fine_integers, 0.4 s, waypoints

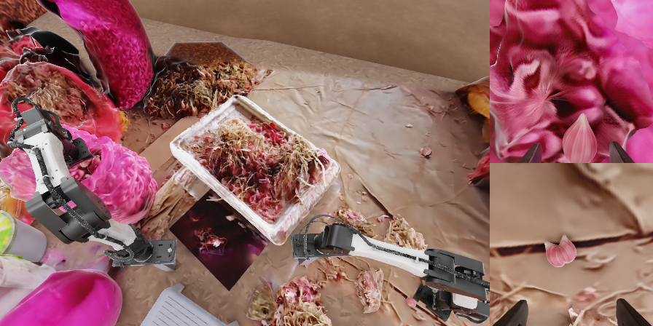R -196 -753 97, -6 -9 -99, -70 -71 11, 70. L 270 506 536, 27 22 -94, 56 -83 -4, 53. Camera -174 -36 1244, 50 -1 -86, -4 -100 -1
-19587,-75314,9674,28117,-11504,-400,6957,27008,50622,53624,-28403,-8533,-4864,5321

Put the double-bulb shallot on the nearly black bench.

-19074,-74409,8873,28535,-11670,-309,6821,26999,50634,53624,-28395,-8533,-4859,5412
